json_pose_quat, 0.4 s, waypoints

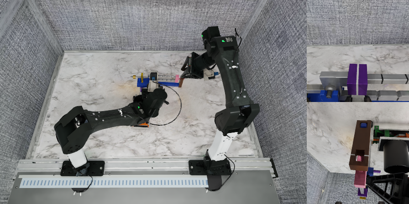R 362 -166 280, 17 53 -83, -98 13 -12, 35. L 358 -36 215, 97 -7 -22, -7 -100 3, 12. Camera -144 -15 923, 48 -2 -87, -1 -100 2
{"right": {"position": [0.362, -0.166, 0.280], "rotation": [0.254, -0.645, 0.706, 0.147], "gripper": 0.035}, "left": {"position": [0.358, -0.036, 0.215], "rotation": [0.031, 0.780, -0.018, 0.625], "gripper": 0.012}}

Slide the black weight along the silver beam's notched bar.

{"right": {"rotation": [0.255, -0.645, 0.706, 0.147], "gripper": 0.034}, "left": {"position": [0.357, -0.037, 0.218], "rotation": [0.031, 0.779, -0.017, 0.626], "gripper": 0.009}}
